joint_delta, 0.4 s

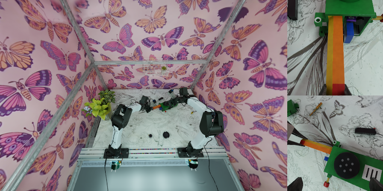R joints 5 100 76 -34 -30 -24, 419 -177 157, 40 55 -73, 66 -73 -18, 91. L joints -31 120 76 -9 25 29, 406 -15 55, 27 -64 -72, -92 -38 -1, 21. Camera -114 77 889, 65 0 -76, -1 -100 0

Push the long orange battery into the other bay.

R510567608402554688501 L500500500500500500497
